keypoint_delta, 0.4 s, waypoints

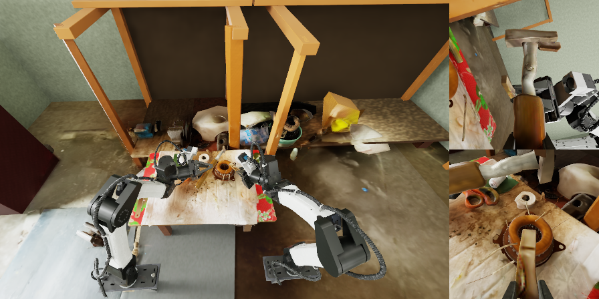R 70 716 486, -61 50 61, 67 -9 74, 18. L -62 690 488, 97 -1 22, 5 -96 -27, 21. Camera 870, 0 76 65, 100 0 0

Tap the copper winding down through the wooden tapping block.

R497502452519465544498468512 L466499479486557548476512545
